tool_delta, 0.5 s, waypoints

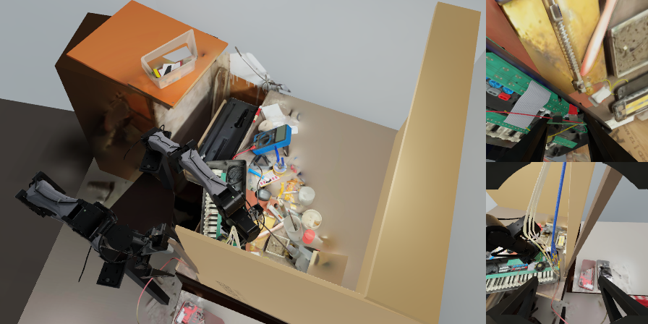R -187 949 271, 83 53 -14, -17 -1 -99, 92. L -13 1210 415, 10 99 -11, 68 -15 -72, 51. Camera 1355, 0 86 52, 100 0 0

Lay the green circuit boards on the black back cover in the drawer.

R500500500 L499499500501500500493
